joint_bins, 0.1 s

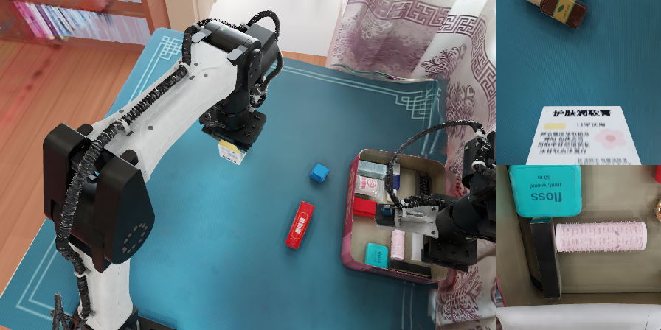R joints -2 99 78 -69 3 -95, 309 -250 111, -1 -6 -100, 100 5 -2, 67. L joints -14 118 107 -80 -1 -4, 383 139 129, -1 1 -100, -18 -98 -1, 45. Camera 94 18 699, 40 13 -91, 30 -95 0

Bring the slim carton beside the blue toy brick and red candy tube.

127 131 128 129 128 126 173 121 130 130 128 129 114 119
